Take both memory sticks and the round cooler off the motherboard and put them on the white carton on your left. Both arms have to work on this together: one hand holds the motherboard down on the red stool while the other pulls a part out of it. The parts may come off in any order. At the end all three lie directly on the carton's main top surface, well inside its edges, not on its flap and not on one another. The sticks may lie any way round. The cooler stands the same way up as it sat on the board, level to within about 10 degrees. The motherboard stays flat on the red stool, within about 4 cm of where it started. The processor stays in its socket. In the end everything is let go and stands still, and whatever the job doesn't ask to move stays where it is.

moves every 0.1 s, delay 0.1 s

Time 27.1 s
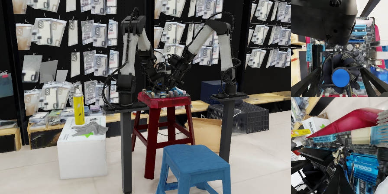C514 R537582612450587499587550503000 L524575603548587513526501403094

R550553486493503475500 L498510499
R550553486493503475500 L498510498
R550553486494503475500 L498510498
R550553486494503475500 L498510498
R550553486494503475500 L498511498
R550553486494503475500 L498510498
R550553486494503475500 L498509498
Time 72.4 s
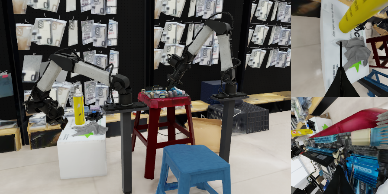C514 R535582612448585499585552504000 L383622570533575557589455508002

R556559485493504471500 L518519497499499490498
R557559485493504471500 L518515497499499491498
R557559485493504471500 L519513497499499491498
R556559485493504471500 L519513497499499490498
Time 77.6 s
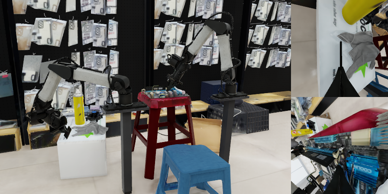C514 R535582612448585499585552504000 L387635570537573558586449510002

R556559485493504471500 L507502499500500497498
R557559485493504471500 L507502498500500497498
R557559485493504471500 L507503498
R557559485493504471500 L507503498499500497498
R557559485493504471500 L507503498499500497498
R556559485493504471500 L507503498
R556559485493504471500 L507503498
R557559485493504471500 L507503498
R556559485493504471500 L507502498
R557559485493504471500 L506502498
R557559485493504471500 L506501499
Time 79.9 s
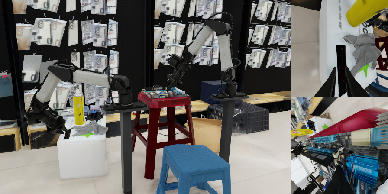C514 R535582612448585499585552504000 L382634569536573559585449511022

R557559485493504471500 L509452502499508503500
R557559485493504471500 L526441505499514506500
R557559485493504471500 L533432508499519510500
R556559485493504471500 L539431512499523513500
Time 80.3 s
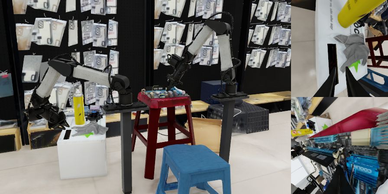C514 R535582612448585499585552504000 L388625569540572557584447508023

R557559485493504471500 L541436513498525514500
R557559485493504471500 L544443512498525514500
R557559485493504471500 L546447510498525513500
R557559485493504471500 L548450512498525513500
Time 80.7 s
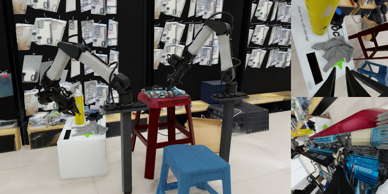C514 R535582612448585499585552504000 L403606574546575548588453489023

R557559485493504471500 L549451514499525513500
R556559485493504471500 L551452518500524512500
R557559485493504471500 L552453520501524512500
R557560485493504471500 L546460519501521510500
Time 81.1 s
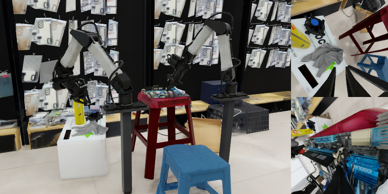C514 R535582612448585499585552504000 L419592581548579538587462468023

R557560485493504471500 L541466516501518509500
R557560485493504471500 L536471513501516508500
R557560485493504471500 L526479505500511507500
R557560485493504471500 L525478506500511507500
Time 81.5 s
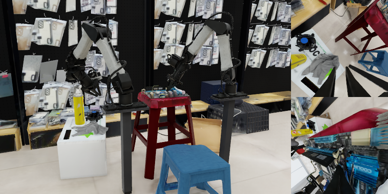C514 R535582612448585499585553504000 L432583590550580533582469452023

R557560485493504471500 L528476509500512507500
R557559485493504471500 L533473513501513508500
R557559485493504471500 L527476510500511507500
R557559485493504471500 L525475510501510508500
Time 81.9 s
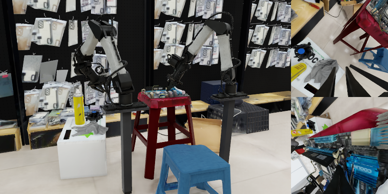C514 R535582612448585499585553504000 L441579595551581528576473441023

R557559485493504471500 L525475511500510508500
R557559485493504471500 L528471515501511509500
R557559485493504471500 L522473513502509509500
R557559485493504471500 L522472514504509509500
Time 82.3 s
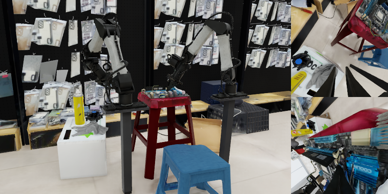C514 R535582612448585499585553504000 L451575599552582523570474433023

R557560485493504471500 L523472514504510510500
R556559485493504471500 L528471517504511510500
R557559485493504471500 L522473515504510510500
R556559485493504471500 L524474513505509509500
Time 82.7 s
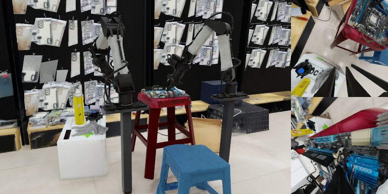C514 R535582612448585499585553504000 L461571604552584519562478425023

R557559485493504471500 L526476511506509509500
R557559485493504471500 L531475513507511509500
R557559485493504471500 L524476512507509508500
R557559485493504471500 L526478512508509508500
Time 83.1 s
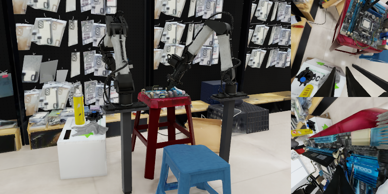C514 R535582612448585499585553504000 L472568607551585514554481418023

R557559485493504471500 L528480510509509508500
R557559485493504471500 L534480511510510508500
R557559485493504471500 L526482511510508508500
R557559485493504471500 L527484511511508507500
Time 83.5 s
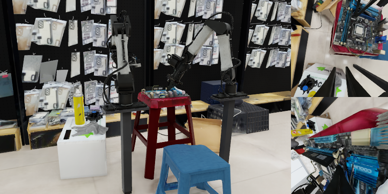C514 R535582612447585499585553504000 L483566608551585510545483412023

R557560485493504471500 L528487511511508507500
R556559485493504471500 L534488511512510507500
R557559485493504471500 L527487510512508507500
R557559485493504471500 L528489511512507506500
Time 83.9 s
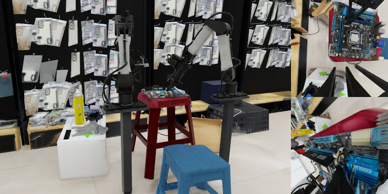C514 R535582612447585499585553504000 L494566609551586508535487407023

R557559485493504471500 L529490512512506506500
R557559485493504471500 L529492513511506506500
R557559485493504471500 L532494513510504505500
R557559485493504471500 L528496516509501505500
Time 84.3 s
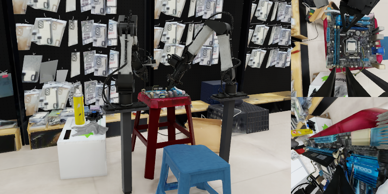C514 R535582612447585499585553504000 L505566610550586507528491404023

R557560485493504471500 L522498518508499504500
R557560485493504471500 L518501519507498504500
R556559485493504471500 L514504519507498504500
R557559485493504471500 L511503519508498504500
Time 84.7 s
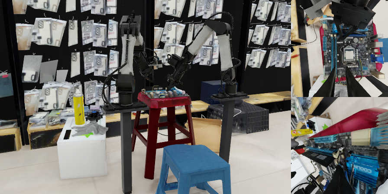C514 R535582612447585499585553504000 L513567610550587506526492404023

R557559485493504471500 L509500519508498504500
R557559485493504471500 L506498518508498503500
R557559485493504471500 L504500516508499503500
R556559485493504471500 L503501516508499503500
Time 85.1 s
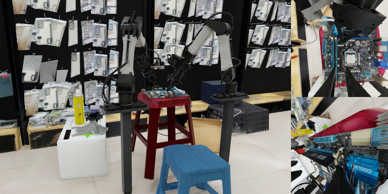C514 R535582612447585499585553504000 L516569612549587507527492404023

R557559485493504471500 L504503515508499503500
R557559485493504471500 L505505513507500503500
R557559485493504471500 L504505512506500504500
R557559485493504471500 L502504510506500504500
